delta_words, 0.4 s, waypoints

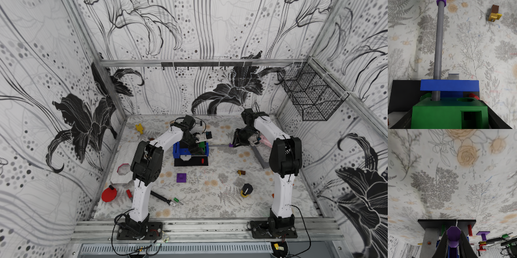R 236 798 547, -38 93 -2, 2 -1 -100, 16. L 42 797 524, 61 80 2, 3 0 -100, 66. Camera 895, 0 77 64, 100 1 0

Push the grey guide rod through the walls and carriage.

R left 40 up 3 near 2 tipright 2 close 16 L right 5 down 1 away 1 cw 1 tipright 1 close 41
